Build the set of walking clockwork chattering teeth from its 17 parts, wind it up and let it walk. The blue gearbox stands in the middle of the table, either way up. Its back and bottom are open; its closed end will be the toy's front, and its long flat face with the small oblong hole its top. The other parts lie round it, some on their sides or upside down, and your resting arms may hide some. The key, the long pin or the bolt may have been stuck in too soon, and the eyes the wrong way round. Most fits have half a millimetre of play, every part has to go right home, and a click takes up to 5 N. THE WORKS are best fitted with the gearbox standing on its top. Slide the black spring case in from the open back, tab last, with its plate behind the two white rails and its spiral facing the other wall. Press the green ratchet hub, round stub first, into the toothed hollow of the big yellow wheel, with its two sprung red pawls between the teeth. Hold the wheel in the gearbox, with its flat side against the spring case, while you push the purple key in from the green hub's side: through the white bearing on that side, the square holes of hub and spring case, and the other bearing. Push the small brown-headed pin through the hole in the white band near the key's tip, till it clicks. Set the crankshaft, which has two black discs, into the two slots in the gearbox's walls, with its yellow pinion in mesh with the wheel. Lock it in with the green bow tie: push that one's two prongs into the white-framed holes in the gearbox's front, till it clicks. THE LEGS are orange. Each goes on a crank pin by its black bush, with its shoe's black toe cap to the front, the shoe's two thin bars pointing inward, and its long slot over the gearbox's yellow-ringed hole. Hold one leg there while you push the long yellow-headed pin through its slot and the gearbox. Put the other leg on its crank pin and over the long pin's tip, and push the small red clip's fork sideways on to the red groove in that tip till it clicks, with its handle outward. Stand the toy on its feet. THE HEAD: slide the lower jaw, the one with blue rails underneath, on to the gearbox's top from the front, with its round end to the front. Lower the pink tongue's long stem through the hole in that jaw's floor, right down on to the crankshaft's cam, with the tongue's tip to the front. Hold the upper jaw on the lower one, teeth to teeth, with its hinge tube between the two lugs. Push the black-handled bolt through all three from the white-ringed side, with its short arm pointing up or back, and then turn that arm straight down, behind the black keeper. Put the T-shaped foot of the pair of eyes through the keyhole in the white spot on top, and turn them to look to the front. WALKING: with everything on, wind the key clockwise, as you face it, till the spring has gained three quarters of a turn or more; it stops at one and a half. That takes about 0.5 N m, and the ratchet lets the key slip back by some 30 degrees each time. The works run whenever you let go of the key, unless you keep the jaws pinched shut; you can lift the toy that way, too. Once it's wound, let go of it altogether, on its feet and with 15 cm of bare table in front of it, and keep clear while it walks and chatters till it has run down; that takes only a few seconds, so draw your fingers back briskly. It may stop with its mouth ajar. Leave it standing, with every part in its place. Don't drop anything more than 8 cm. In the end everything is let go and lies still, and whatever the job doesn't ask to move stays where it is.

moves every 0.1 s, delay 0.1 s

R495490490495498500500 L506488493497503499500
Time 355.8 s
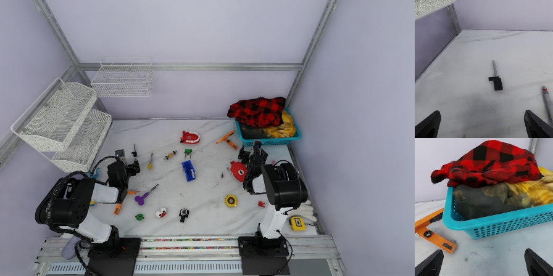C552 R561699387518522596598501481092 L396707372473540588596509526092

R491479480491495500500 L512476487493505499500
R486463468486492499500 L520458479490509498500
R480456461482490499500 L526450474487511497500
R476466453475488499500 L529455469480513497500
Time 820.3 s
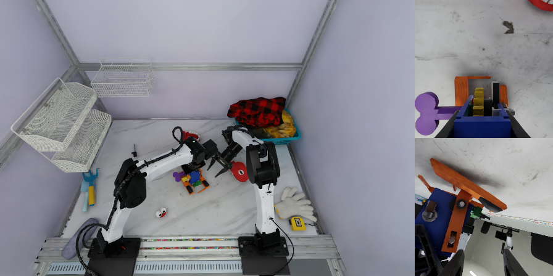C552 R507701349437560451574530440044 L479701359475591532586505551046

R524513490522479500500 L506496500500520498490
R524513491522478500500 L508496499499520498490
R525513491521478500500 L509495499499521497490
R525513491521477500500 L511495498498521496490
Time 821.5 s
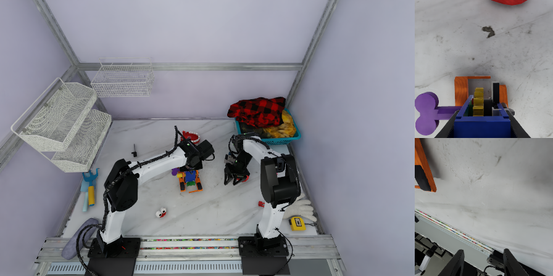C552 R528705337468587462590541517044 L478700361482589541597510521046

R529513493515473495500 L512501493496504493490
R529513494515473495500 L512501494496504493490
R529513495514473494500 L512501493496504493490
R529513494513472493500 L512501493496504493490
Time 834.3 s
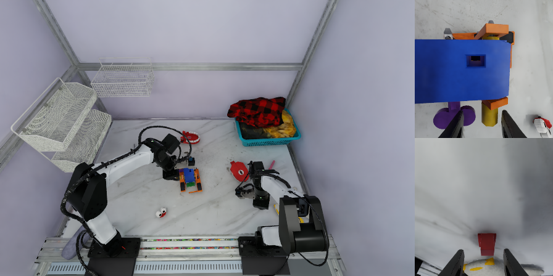C552 R566721320524597493526501596044 L467702347528596502516497401041

R501508504 L499513491496500501500
R500505505 L499513491495500501500
R500504504 L499513491495500501500
R500503503 L500510492496500501500
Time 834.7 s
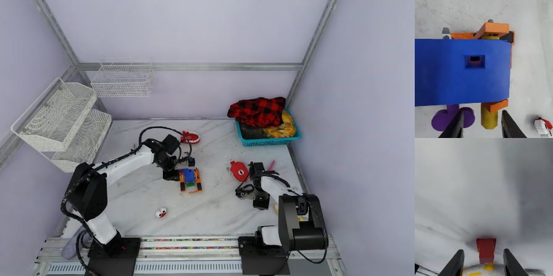C552 R566723320524597493526500596044 L466703347527596501516496401041

R500503503 L500506494
R500503503 L501502497
R500502502
R500501502
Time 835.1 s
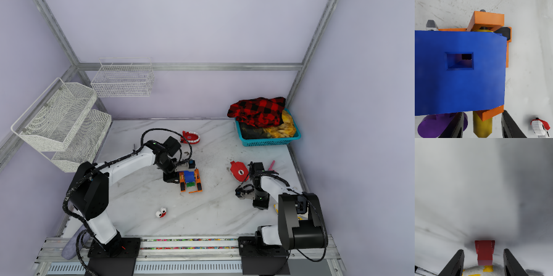C552 R566724320524597493526501597044 L466705345526596498516494401041

hold
hold
R500500500500500500460 L500500500500500500460
R500500500500500500460 L499500500500500500460
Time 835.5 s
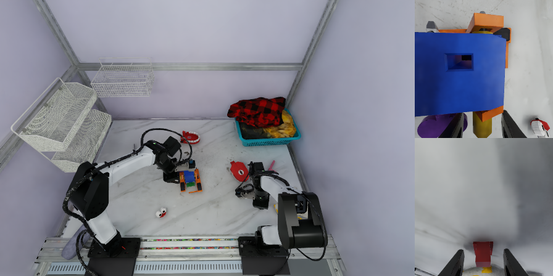C552 R566724321524597494526500597034 L467705345527596498516493402031

R500500500500500500477 L500500500500500500480
R500500500500500500488 L499500500500500500483
R500500500500500500488 L499500500500500500483
R500500500500500500488 L500500500500500500483
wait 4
R500490500
R500479500
R494473502500499504490
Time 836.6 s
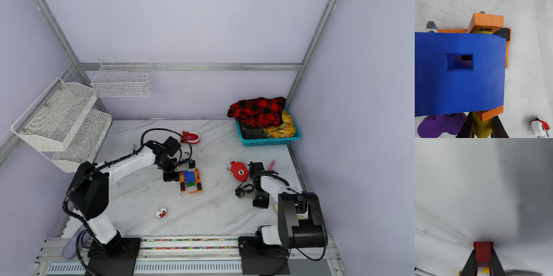C552 R566723320524597493526501597013 L467705345527596498516493402017

R488470506502498507490
R478475507502495514490
R471480507502493518490
R464482510503492523490
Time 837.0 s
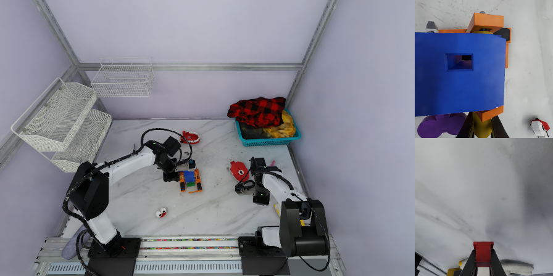C552 R563716323516599496523500597013 L467705345527596498516493402017

R460482513504491525490
R458481515505491526490
R457480515505490527490
R456480516506490528490
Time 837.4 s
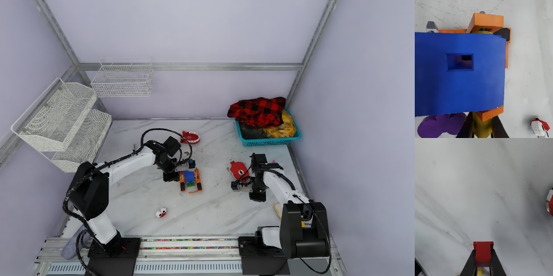C552 R553713326495600499516502599013 L467705345527596498516493402017

R455480516506490528490
R454480516505491528490
R454479517506491529490
R454478519506491529490
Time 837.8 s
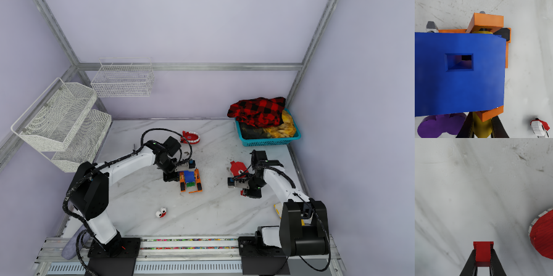C552 R542709329471596500507502600013 L467705345527596498516493402017

R453477520507490530490
R452476521508490530490
R451475521508490530490
R451473520509490531490
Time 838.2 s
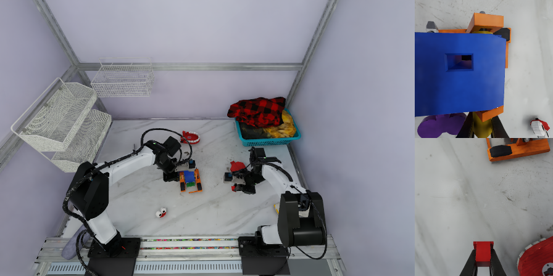C552 R531706333448586500499500600013 L467705345527596498516493402017

R452472521509490531490
R452471521509490532490
R452470521509490532490
R453468521509490532490
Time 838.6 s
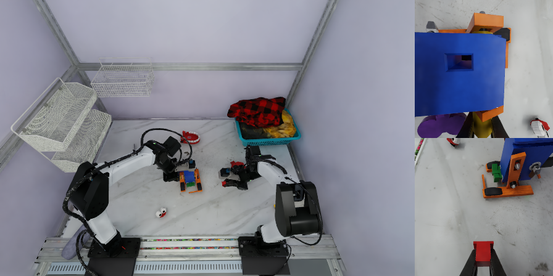C552 R519703338429570498492494599013 L467705345527596498516493402017

R454467520509491532490
R455466520509491532490
R458467518508491530490
R467470515506493525490
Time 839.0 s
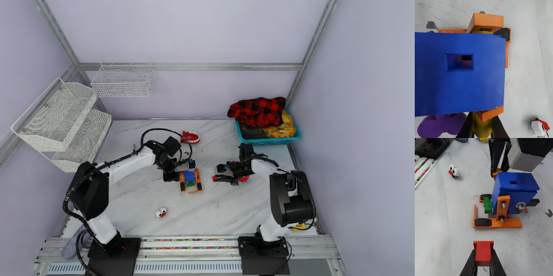C552 R508699342414550495486486598013 L467705345527596498516493402017

R471473514506494522490
R474476512505495519490
R476480510504495517490
R480486507503496514490
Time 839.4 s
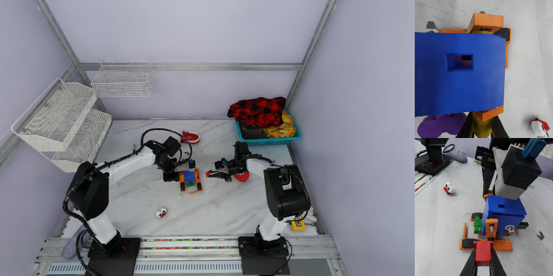C552 R501696346407536493485479596013 L467705345527596498516493402017

R485490504502497510490
R487494501501498508490
R488496500500497507490
R489498500499497506490
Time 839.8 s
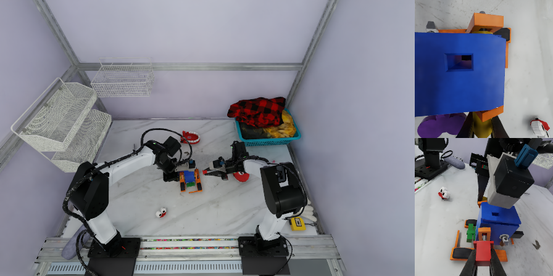C552 R497696348405531493485475596013 L467705345527596498516493402017

R489498500499497506490
R491495499500498505490
R493492498500498505490
R494491498500498505490
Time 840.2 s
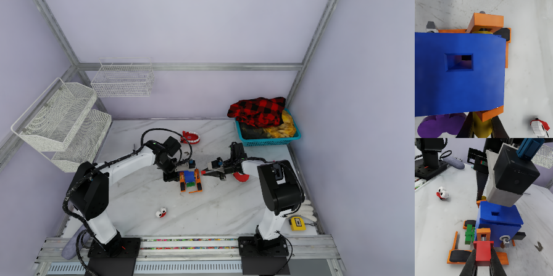C552 R496698348405530493485476596013 L467705345527596498516493402017

R495491498500497505490
R495492497500497504490
R495492496500497504490
R496493497500497504490
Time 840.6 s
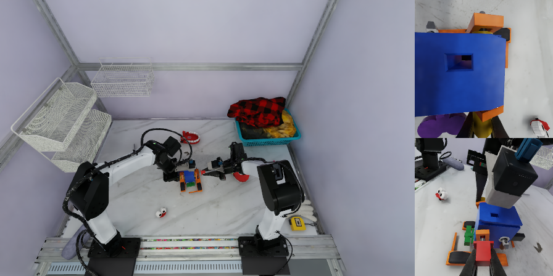C552 R495697348405529493485475596013 L467705345527596498516493402017

R497494498500498503490
R498496499
R499498500
hold
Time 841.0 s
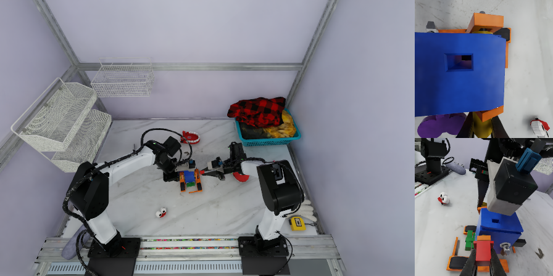C552 R494695348404526491484475596013 L467705345527596498516493402017

hold
hold
R498505502499499503490 L499500501
R496509502498498505490
R496510502498498505490
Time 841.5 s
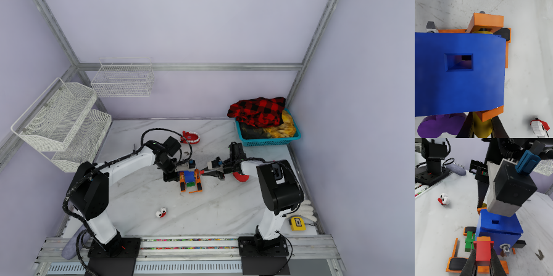C552 R494696348404524490484475596013 L467705345527596498516493402017

R497506500499498504490
R497501499
R497500498
R496502497
